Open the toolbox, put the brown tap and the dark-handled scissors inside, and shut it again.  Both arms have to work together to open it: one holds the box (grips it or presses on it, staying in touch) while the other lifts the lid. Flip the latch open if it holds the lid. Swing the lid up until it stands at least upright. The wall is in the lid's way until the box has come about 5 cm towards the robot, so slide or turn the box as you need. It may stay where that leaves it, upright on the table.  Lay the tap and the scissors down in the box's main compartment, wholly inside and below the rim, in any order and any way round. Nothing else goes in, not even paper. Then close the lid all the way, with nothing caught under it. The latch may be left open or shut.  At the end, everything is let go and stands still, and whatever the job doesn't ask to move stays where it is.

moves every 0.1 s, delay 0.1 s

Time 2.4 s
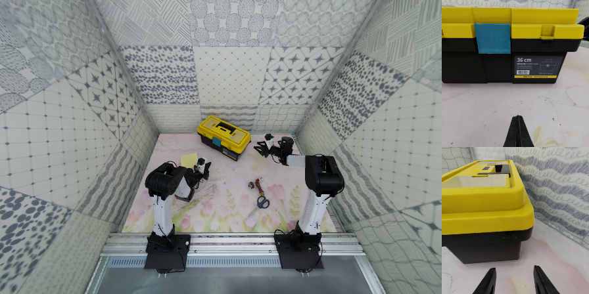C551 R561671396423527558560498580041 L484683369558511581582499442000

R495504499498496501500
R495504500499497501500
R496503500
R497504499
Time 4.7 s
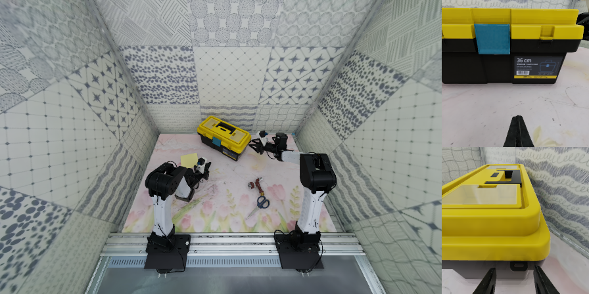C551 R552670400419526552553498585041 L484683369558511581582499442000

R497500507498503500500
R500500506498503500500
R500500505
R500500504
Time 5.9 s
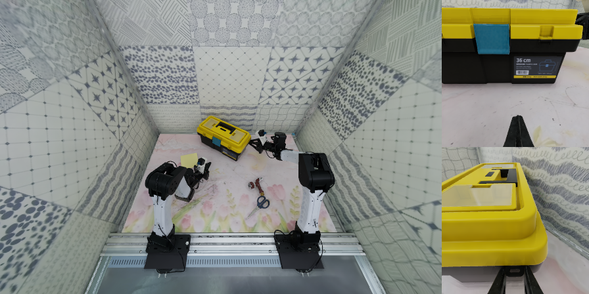C551 R552670402420527553555499583019 L484683369558511581582499442000

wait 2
R499500488
R499500476500499500490
R499500477
R500500470
R500500468499496500490
R500500465499495500490
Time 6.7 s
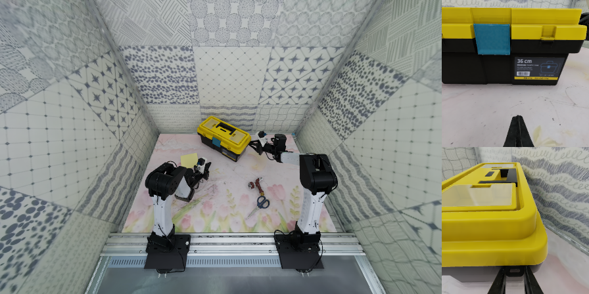C551 R551670398422527556558499582019 L484683369558511581582499442000

R499500470499494501490
R498500472500493501490
R498500472500493501490
R498499471500493501490
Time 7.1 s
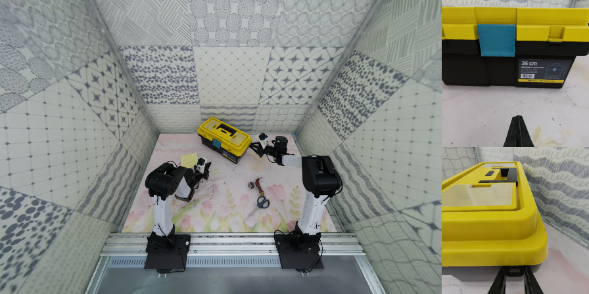C551 R552670394422528557559499581019 L484683369558511581582499442000

R498499471500492501490
R497499471500492501490
R497499471500492501490
R497499470500491501490
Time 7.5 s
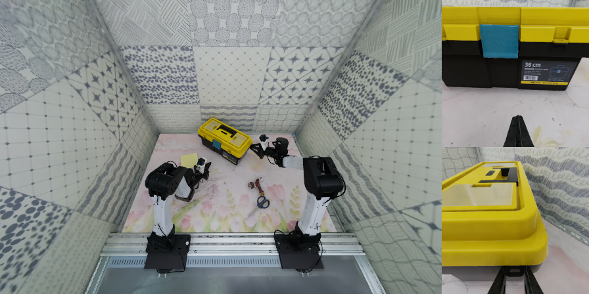C551 R552670391423528557559499581019 L484683369558511581582499442000

R497499473500491501490
R496499476500491501490
R496499478500491502490
R496499478500491502490
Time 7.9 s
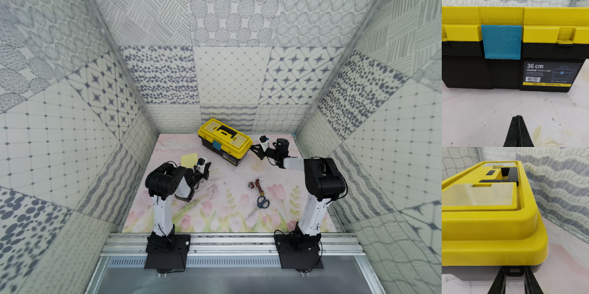C551 R552670390423528557559499581019 L484683369558511581582499442000

R496499478500491502490
R496499478500491502490
R496499480500491502490
R495499484500492502490
R495499488500493502490
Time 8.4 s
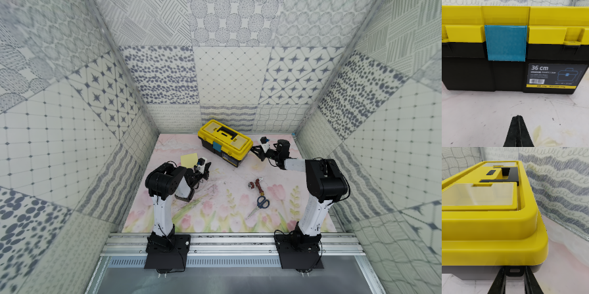C551 R553670387422529556558498582019 L484683369558511581582499442000

R494499491500494502490
R494499492500494502490
R495499493500495502490
R495499494500496502490
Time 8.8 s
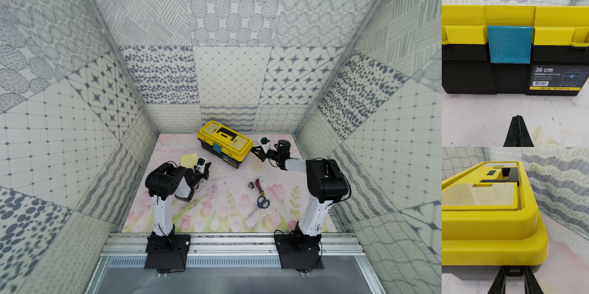C551 R553670386420528554556498583019 L484683369558511581582499442000

R495499496500497501490
R496498498
R497499499
R497499500
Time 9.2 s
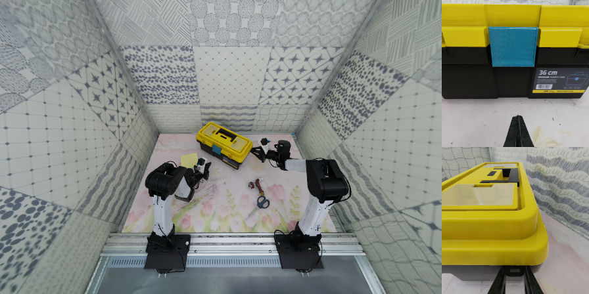C551 R552670384419527551553498585019 L484683369558511581582499442000

R498499500
R498499500
R498499500
R498499500
R498499501
R498499500
R498499500
R498499501
R498499501 L509499510500499500500
R498499501 L518498521500498500500
L526496531
L527496535500496500500
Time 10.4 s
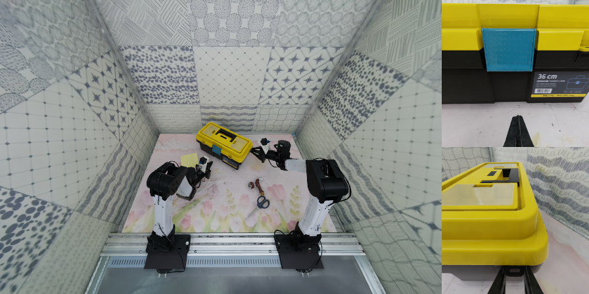C551 R552670384419527551553498585019 L490682373558510581581499441000

L522501533499496501500
L518504532498496501500
R501499502 L510505523497497501500
R501499502 L504503514498498501500
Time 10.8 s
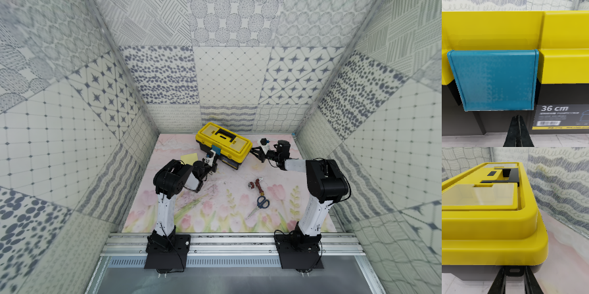C551 R551670384418527551553499585019 L497681383556510582582500443000

R501499501 L501501507
R501499502 L501499506
R501499501 L501487505
R501499501 L500478504
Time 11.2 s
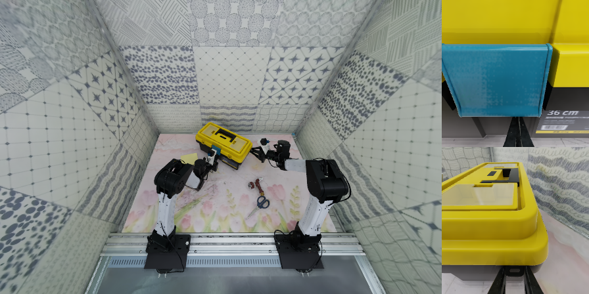C551 R551670384418527551553499585019 L497683383556513582583499444000

R501499501 L500468503
R501499501 L499457502503499498500
R501499501 L500451503504499498500
R501499501 L500454502503499498500
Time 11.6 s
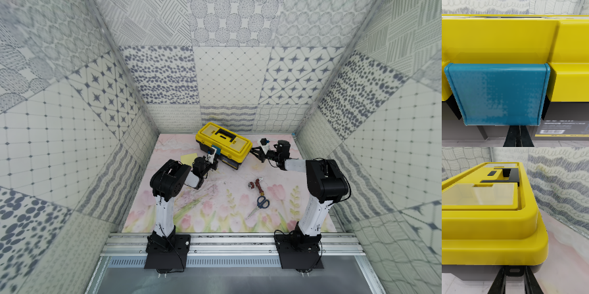C551 R551670384418527551553499585019 L496679383555516582583499444000

L501445504506500497500
L502436505508500496500
L503438506511500495500
L503441508513500494500
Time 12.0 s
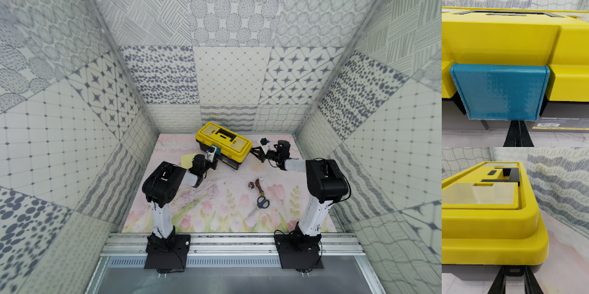C551 R551670384418527551553500585019 L495677382554525580583497445000

L504444510515500494500
L505445510515500494500
L505445510515500494500
L504445510515500493500
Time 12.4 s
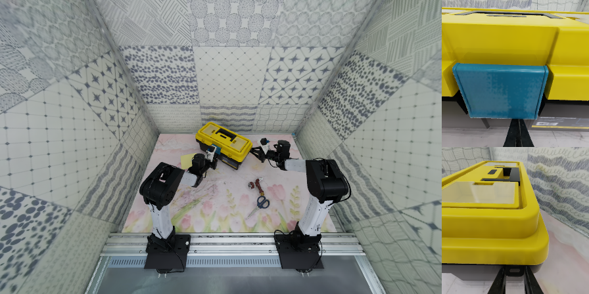C551 R551670384418527551553500585019 L495676381554526580583497445000

L505447510515500493500
L505451510515500494500
L504461509513500495500
L502476505509500496500
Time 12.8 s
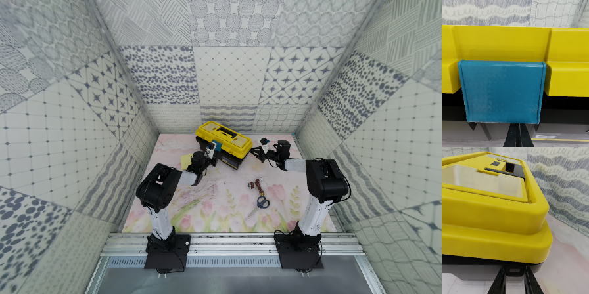C551 R551670384418527551553501585019 L497664384555515582583499445000

L500494501503500498500
L499508498
L498514498496500501500
L498516498495500502500
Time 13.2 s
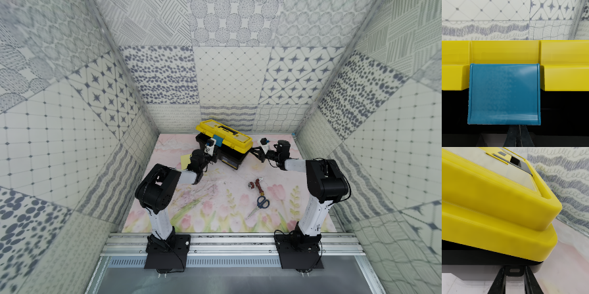C551 R551670384418527551553500585019 L497659385555508583583500445000

L498516498495500502500
L499515497496500502500
L498515497496500502500
L498515498496500502500
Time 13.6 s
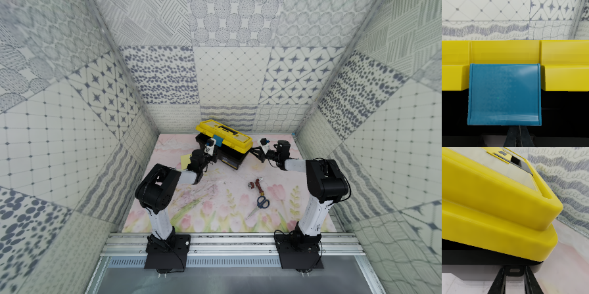C551 R551670384418528551553499585019 L497659385555508583583500445000

L499514498496500502500
L499514498496500502500
L511510498496500502500
L522507498496500502500
L532503498496500502500
L536499501496499501500
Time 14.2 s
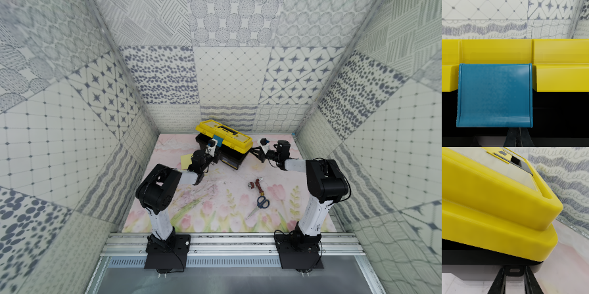C551 R551670384418528551552499585019 L500659383556509583583500444000

L533488507498498501500
L530478510
L523476515498497501500
L519478518496497502500
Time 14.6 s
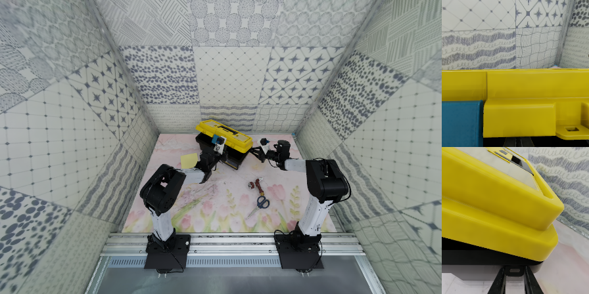C551 R551670384418528551552499585019 L512653384557507582582500443000

L520466526501498499500
L523456531504498497500
L525460535506499496500
L526466537505499496500
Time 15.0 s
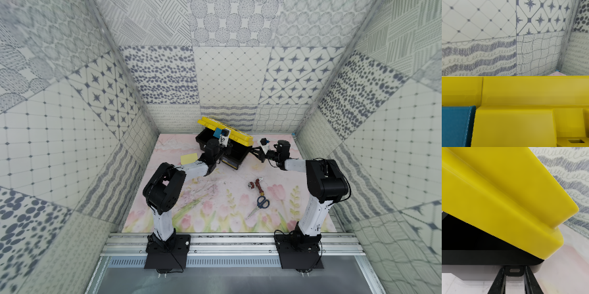C551 R551670384418528551553499585019 L518644391556506582582500443000

L526475538505499496500
L526480537505499496500
L521486529503499497500
L520491528503499497500
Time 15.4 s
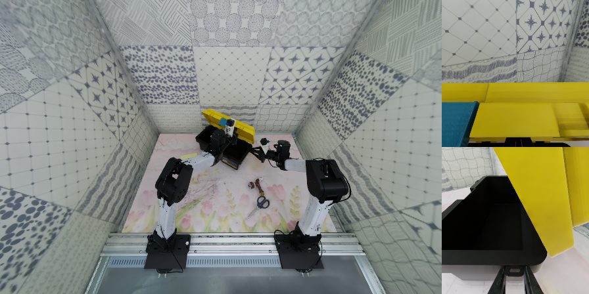C551 R551670384418528551553500585019 L526636403557498582582500443000

L519494526503499498500
L520496527503499498500
L515501519
L513506516
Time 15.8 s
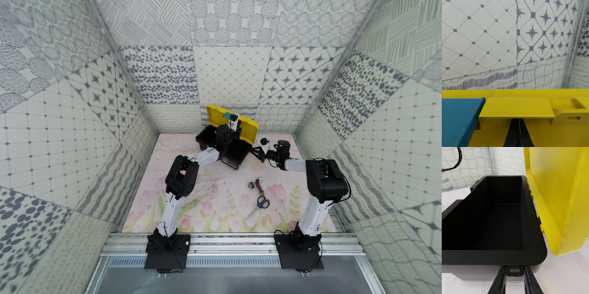C551 R551670384418528551553500585019 L531632411556492582582500443000

L512510514498499501500
L513512514
L512513513
L511513511497499501500
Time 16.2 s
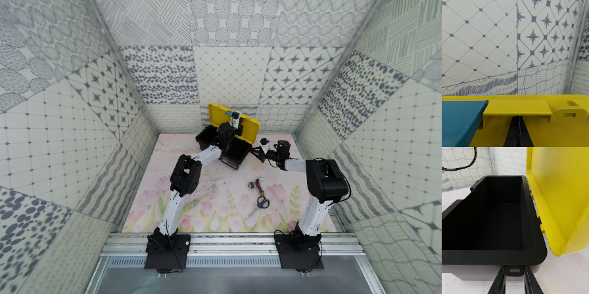C551 R551670384418528551553500585019 L533631415556489582582500443000

L510514510497499501500
L510514510497499501500
L510514510497499501500
L509514509497499502500
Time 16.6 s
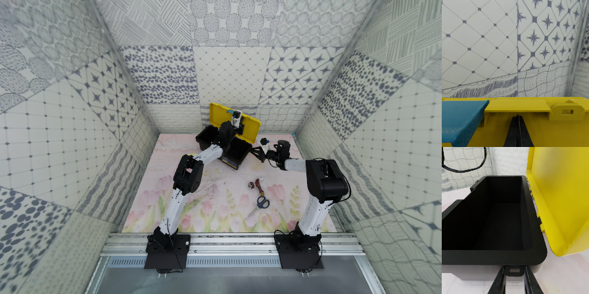C551 R551670384418528551553500585019 L535631418556487582583500444000

L507514506496499502500
L506515504496499502500
L505515503496499502500
L505515503496499502500
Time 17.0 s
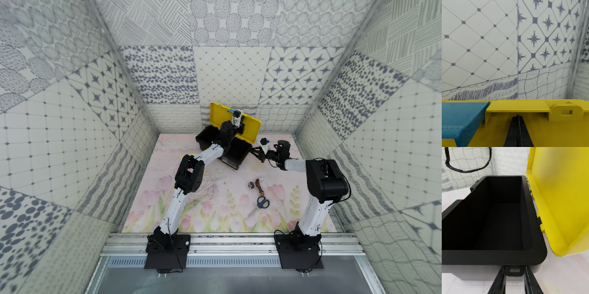C551 R551670384418528551553500585019 L536631419556487582583500444000

L505515503496499502500
L505515503496499502500
L504514502496500502500
L504514501496500502500
